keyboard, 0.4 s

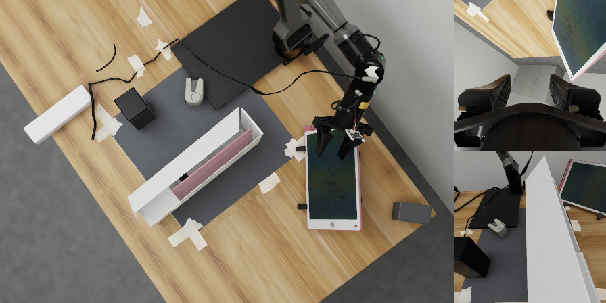R 242 1233 139, -29 61 -74, 94 34 -8, 53. Camera 1483, 0 99 11, 100 0 0

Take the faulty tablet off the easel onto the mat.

> d66 f29 s29 q4 j6 x6
